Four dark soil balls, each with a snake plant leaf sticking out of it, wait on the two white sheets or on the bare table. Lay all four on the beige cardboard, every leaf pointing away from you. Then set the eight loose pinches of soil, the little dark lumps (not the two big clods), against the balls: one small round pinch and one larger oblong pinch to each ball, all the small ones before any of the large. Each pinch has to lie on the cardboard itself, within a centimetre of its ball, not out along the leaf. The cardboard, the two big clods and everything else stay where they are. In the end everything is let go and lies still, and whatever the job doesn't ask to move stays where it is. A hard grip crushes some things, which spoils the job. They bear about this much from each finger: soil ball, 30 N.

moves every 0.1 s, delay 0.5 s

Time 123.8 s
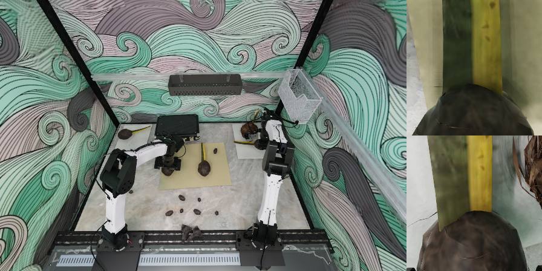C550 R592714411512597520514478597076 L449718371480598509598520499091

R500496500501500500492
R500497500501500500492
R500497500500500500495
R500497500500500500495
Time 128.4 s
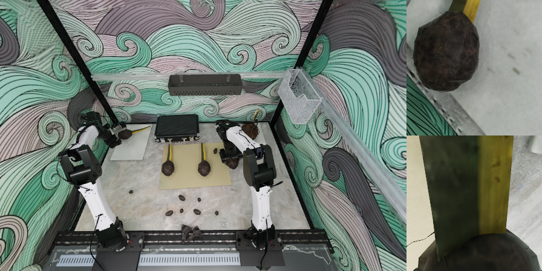C550 R537706372519598492598482511067 L368701420504586551561538430091

R490498492502509498500 L506493513504504497500
R495499498502507498500 L506492510504503497500
R499501501502506498500 L505490510505503497500
R500502502502505497500 L505489509505502497500
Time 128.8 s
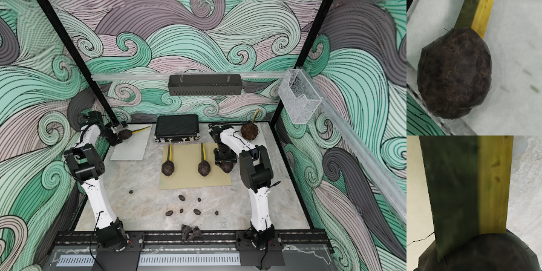C550 R531707367518598488598481495067 L367703425507585552557539428091

R500504502501504497500 L505489509505502497500
R501504501501503497500 L505489509505502497500
R501505501500502497500 L504489509505502497500
R501505501499502496500 L504489509505502497500
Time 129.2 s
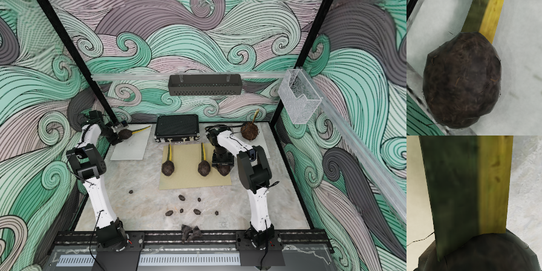C550 R529708366517598487598482488067 L367705427508586551557538427091

R502504500499502496500 L504491507504502498500
R502503500499501496500 L503494505503502498500
R502504500499501496500 L501497503
R502504500499501496500 L500498502
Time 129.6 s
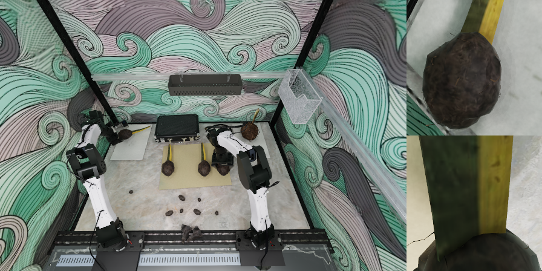C550 R528709366516598488597482486067 L367704427508585552557539427091

R502503500499501496500
R502503500499501496500
R502501500499500497500
R501498501
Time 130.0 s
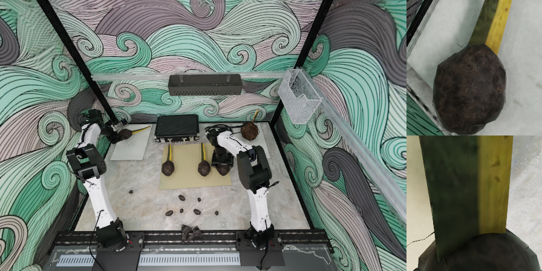C550 R528709367516598489597482485067 L368702429511583554556540428091

R501496501
R501497500
R501499499
R501500498
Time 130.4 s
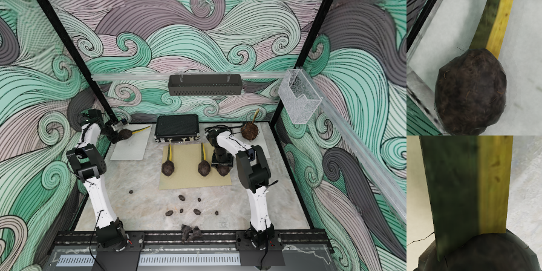C550 R528711366518598487597480484067 L369702429512583554556540427091

hold
hold
hold
R500504501 L500504503
